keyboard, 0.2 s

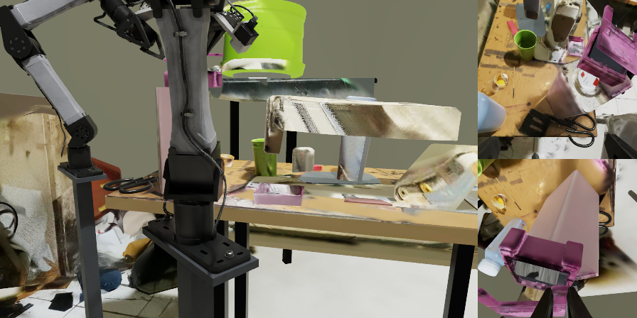R -83 -73 745, -24 89 38, -51 22 -83, 14. L -232 -107 956, 68 68 -28, -20 -19 -96, 92. Camera 238, 0 20 98, 100 -1 0

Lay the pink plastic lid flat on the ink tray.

R> a1 f2 x14
